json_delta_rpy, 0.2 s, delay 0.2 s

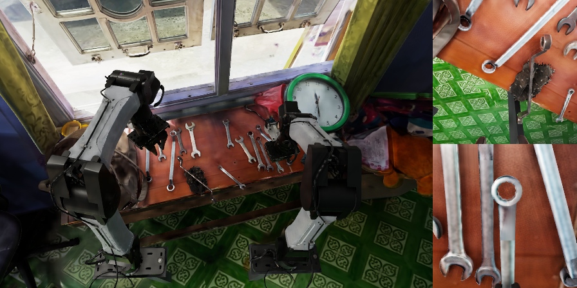R 324 -241 48, 10 4 -99, 25 -97 -1, 8. L 285 146 186, -12 -13 -98, 71 -70 0, 23. Camera -99 -10 848, 52 -2 -86, -3 -100 1

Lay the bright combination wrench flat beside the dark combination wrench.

{"right": {"position": {"x": 0.5, "y": 0.5, "z": 0.6}, "rotation": {"roll": 0.0, "pitch": -0.3, "yaw": 0.1}, "grip": 0.00}, "left": {"grip": 0.26}}
